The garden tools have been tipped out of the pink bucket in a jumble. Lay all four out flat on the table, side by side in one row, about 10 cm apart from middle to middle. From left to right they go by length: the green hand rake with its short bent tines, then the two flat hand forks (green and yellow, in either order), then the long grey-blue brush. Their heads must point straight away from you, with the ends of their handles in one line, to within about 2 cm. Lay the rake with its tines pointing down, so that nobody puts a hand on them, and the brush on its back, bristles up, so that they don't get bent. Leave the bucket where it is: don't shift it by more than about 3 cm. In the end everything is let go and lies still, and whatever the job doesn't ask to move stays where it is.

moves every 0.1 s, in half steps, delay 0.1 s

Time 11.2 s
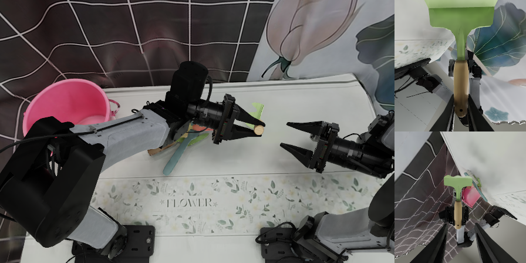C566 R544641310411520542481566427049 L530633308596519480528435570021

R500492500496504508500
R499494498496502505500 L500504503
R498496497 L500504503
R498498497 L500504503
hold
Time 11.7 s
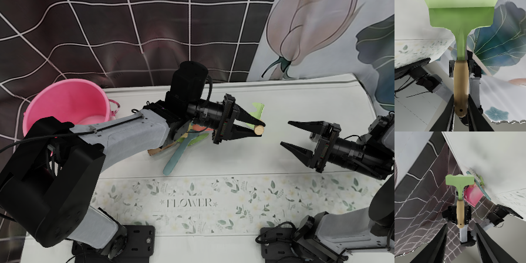C566 R544639310412518543476563426049 L530633308596519480528434570021

hold
hold
hold
hold
hold
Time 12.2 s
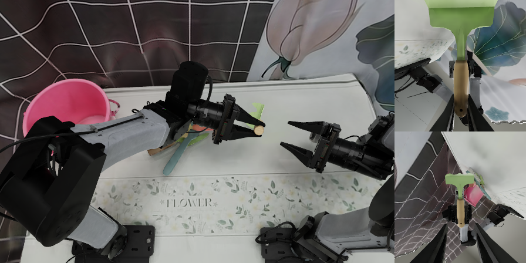C566 R544639310412518543476563426049 L530633308596519480528434570021

R498504507
R497506512500502500500
R493508518
R490506520
R489500523506504498500
R491498524507504500500
R492496526507504500500
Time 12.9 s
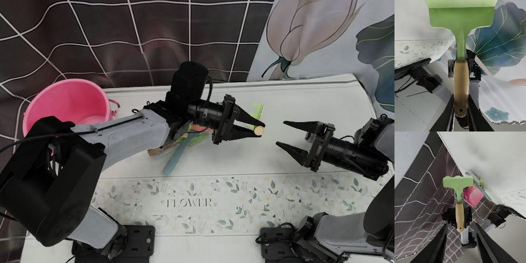C566 R542641311412518544475561425049 L530633308596519480528435570021

R493494530508502501500
R493492530510502500500
R492488533512502499500
R493482538513504498500
R493474545516504498500
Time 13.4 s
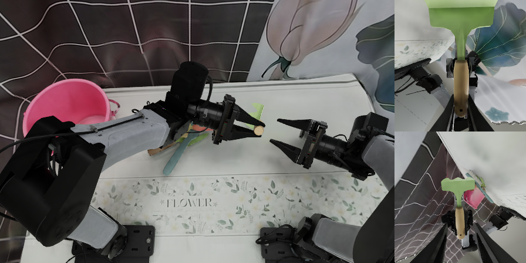C566 R538643314412518544474561425049 L530633308596520480528435570021

R477476547518506497500
R463478547519506496500
R458488534514502495500
R463490530514500495500
R483482530514504495500
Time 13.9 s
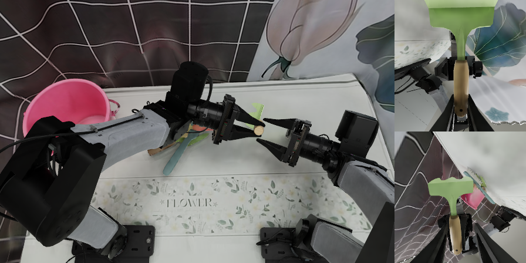C566 R531645315411517542475560423049 L530634308596520480528435570021

R500478530516506495500
R506480528515508494500
R507484522514506495500
R504486519512506493500
R505488516511504494500
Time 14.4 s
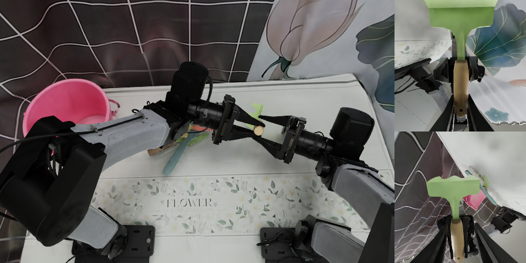C566 R529644316411516542475560424049 L530634308596520480528435571021

R503488515512504496500
R504488512512502496500
R502490509510502497500
R501494504506500498500
hold
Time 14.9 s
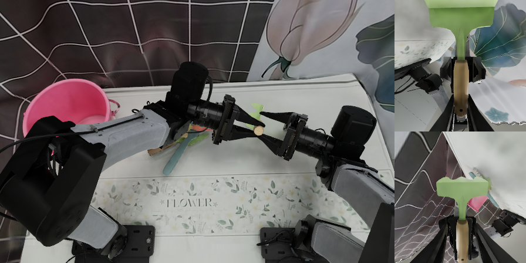C566 R530643318412516545475564428049 L530634308596520480528435571021

hold
hold
hold
R500500500500500500460
R500500500500500500460
R500500500500500500470
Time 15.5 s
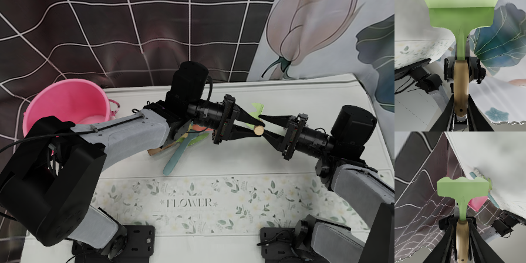C566 R530643319412516545475565428025 L530633309596520480528434570021

R500498500502500499480
R500498500502500499480
R500498500500500500480
L499500498498500501525
L498500497498500501525
L473506497498502504521
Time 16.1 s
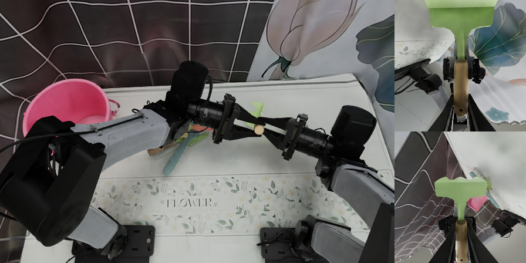C566 R529643318412516545475564428021 L531633309596519480528434570045

L448512496498502507500
R512506479499498496490 L408504501513494510500
R522514456494496492490 L381490504530484513500
R523536461497500460490 L364480501549476523500
R515556467499502431490 L360490499561468535500
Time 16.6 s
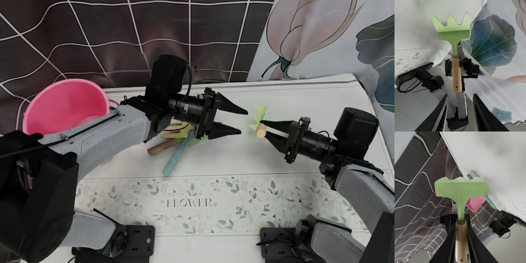C566 R532644317414521546477565428021 L517630313596524490525427564045

R499564468503494410490 L363504497561466549500
R498562474506488401490 L366514497561466559500
R507550485510480398490 L369518497557472570500
R514542492512476399490 L370512499554476577500
R516538495515470399490 L371500501552482584500
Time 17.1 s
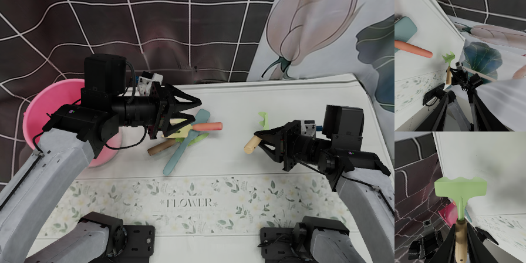C566 R530651312431559542522572434021 L492622316585544528535412532045

R518534497516466401490 L369496497547486590500
R520530500518462403490 L366496494537494597500
R522528503518458403490 L364496491530498602500
R522528509519456404490 L362494488517508604500
R520526510521452405490 L361492483507512607500
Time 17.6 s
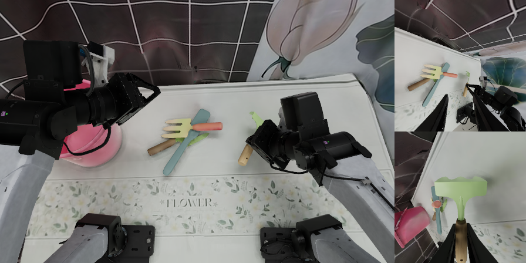C566 R527655310461586535575551458021 L469613319553566554574434508045

R516526511521450410490 L359486485496518602500
R510526510519450414490 L359484485487522597500
R501536514517460435490 L369482487482518580500
R490542517517470455490 L384482491479516565500
R499548518513486473490 L411490491480510544500
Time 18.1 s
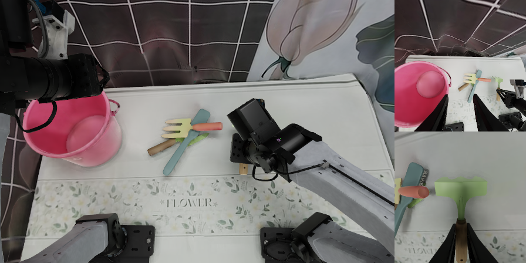C566 R523663308493594534600509498021 L442601323512582556599486498045

R508556514510496483490 L431492494484504529500
R518552507503502488490 L459504488487502517500
R517538503503502490490 L479510485489500508500
R512520506504502492490 L490514483489500506500
R510512507505504494490 L494514485490498503500
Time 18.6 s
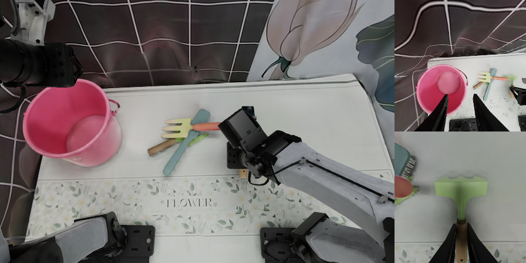C566 R524670308497594535600503501021 L434599324504584553600497496045

R512512506502504493490 L493512488492498503500
R512512503502504493490 L493510488492498503500
R511512502501504494490 L493510490494498502500
R511512502501504494490 L495508494
R511512502501504494490 L498506497
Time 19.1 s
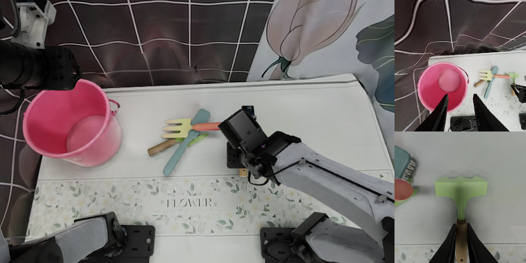C566 R524670309497593537600502501020 L434600323503586551600499497045

R508508501 L499504498
R504502502 L500504500
hold
hold
hold
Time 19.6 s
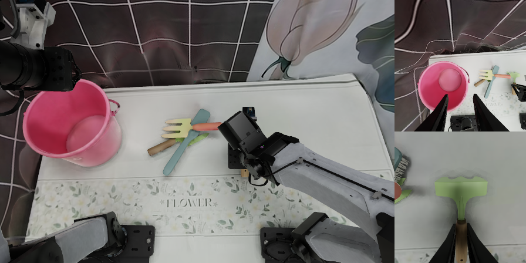C566 R525671309500593537600500501020 L433600323502586551600499497045

hold
R500500500498500501525
R499500498498500501525
R507488490495500496521
R515476479490500493500
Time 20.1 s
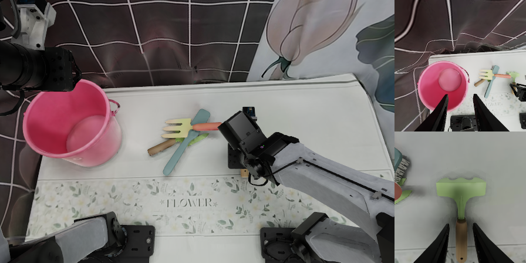C566 R525671309500593537600500500044 L433600323502586550600499497045

R517444475486494488500
R513412478486488488500
R490400493482446479500
R473408500472404466500
R461434504465382459500
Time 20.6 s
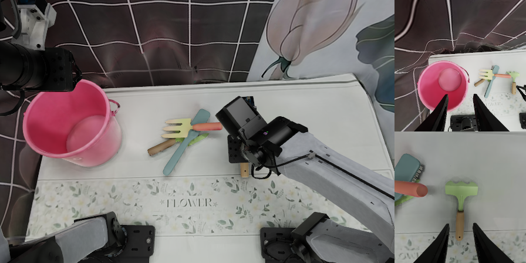C566 R524658310502594534599494511044 L433601323503587550600499497045

R457460502456376458500
R459478495453376460500
R459480495451376464500
R455478496451378471500
R453476497449382475500
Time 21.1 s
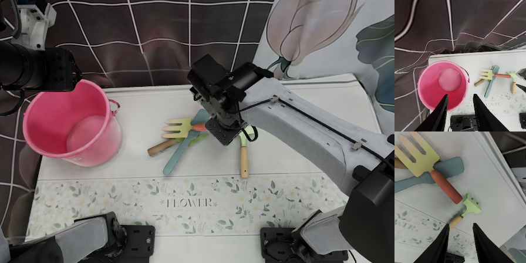C566 R512650318507598518566482573044 L433601323503587550600499497045

R453478500454398482500
R452480503458414486500
R461484501467438492500
R464488502475456496500
R483492487479474498500
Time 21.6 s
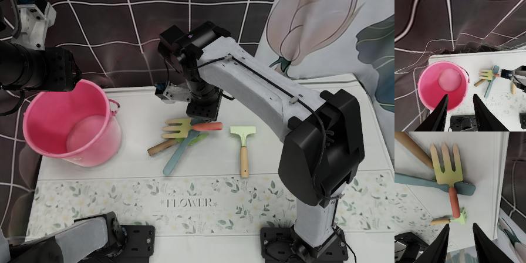C566 R500647327510599508520490598044 L433600323502586550600499497045

R493496478482482499500
R503498470483488497500
R503498473484492499500
R501498474484494499500
R501500477486494501500
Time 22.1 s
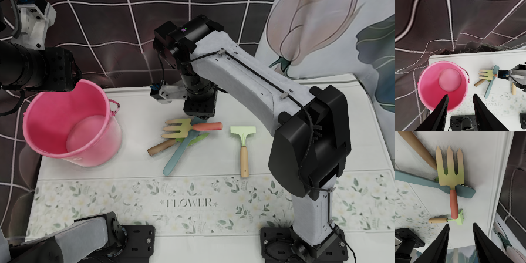C566 R498646327510599506512493599044 L433600323502586550600499497045

R500500480488496501500
R499502486492496499500
R501502492
hold
hold
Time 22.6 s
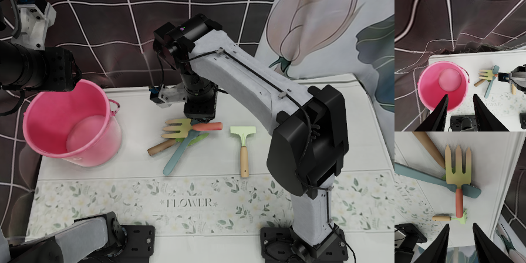C566 R498646325510599500510499600044 L433600323502586550600499497045

hold
hold
R491522512506502505500
R483544520510502507500
R485576516509502506500
R488592511508502504500
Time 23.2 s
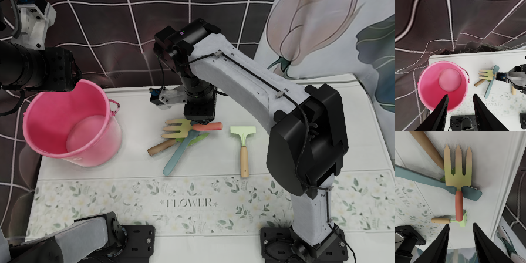C566 R498650325510599500509499600044 L433600323502586550600499497045

R494586505505502504500
R498574504504502502500
R498550504
R500538503503502500500
R500524503
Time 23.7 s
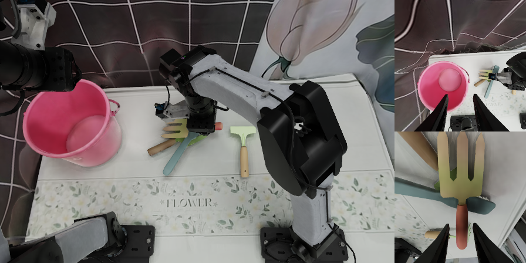C566 R499663324511599500509499600044 L433600323502586550600499497045

R500516503
R501514502
R503512500
R503510500
R503506500
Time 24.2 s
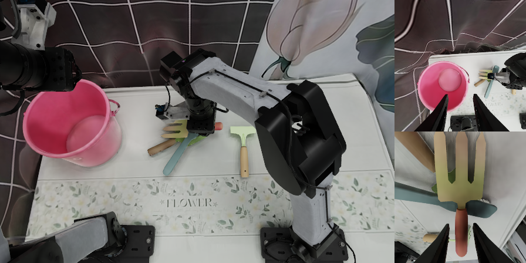C566 R498665324510599500509499600044 L433600323503586550600499497045

hold
hold
hold
hold
R500498500500502500460
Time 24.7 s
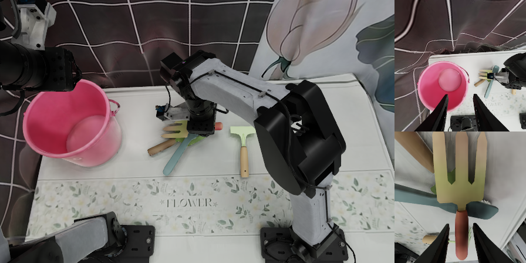C566 R498666324510599501509499600044 L433600323503586550600499497045

R500498500500502500460
R500498500500500500477
R500498500500500500479
R500498500500500500479
R500498500500500500479
R507480492495500496490
R514462485492500493490
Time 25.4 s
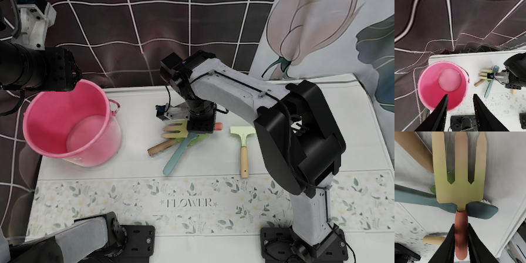C566 R498666324510599501510498599022 L433600323503586550600499497045

R514430485492500493490
R507404490
R498406501501500502490
R495420506506500505490
R500448500
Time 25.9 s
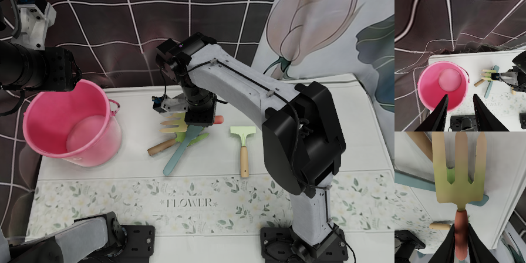C566 R498655324512599499510500599022 L433600323503586550600499497045

R503464498
R502470499
R498470501
R497470502505500504490
R497470502505500504490
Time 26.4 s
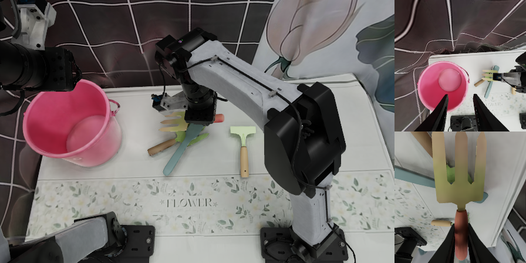C566 R499653324512599498510501599022 L433600323503586550600499497045

R497474502504500505490
R500480500
R502486499
R500488500
R500494503
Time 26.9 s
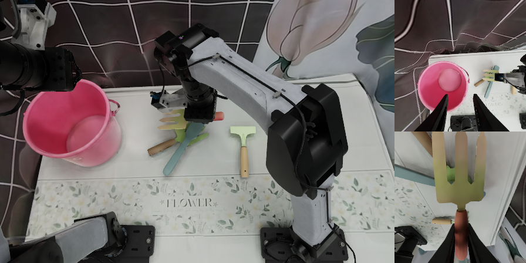C566 R498650324511599499510499599022 L433600323503586550600499497045

hold
hold
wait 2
R516506501505508504490
R532508503509518506490
R568512492513538508490
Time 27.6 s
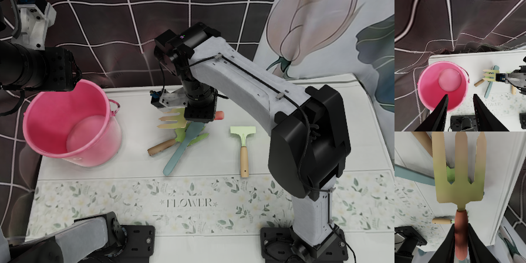C566 R499650323510599500511498599022 L433600323503586550600499497045

R597514490516556508490
R623518484519574509490
R630520481522584509490
R632524480522590506490
R632526480522592506490
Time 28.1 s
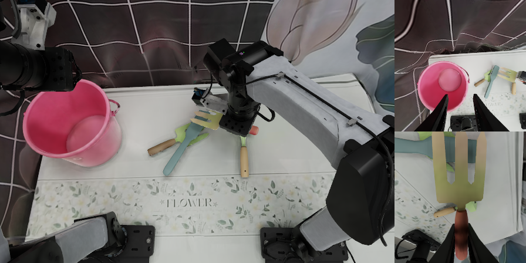C566 R523651317508600504548492587022 L433600323503586550600499497045

R630528481524592505490
R632528480522590503490
R633526481524584502490
R634526483524580502490
R636538489526576498490
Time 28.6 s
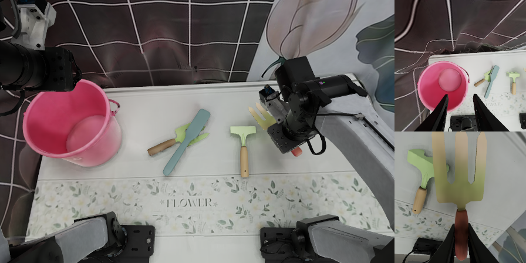C566 R552653310510599512589486544022 L433600323503586550600499497045

R636548496528570497490
R606572502522552496490
R575588507516536495490
R536586508508516497490
R515578507503506498490
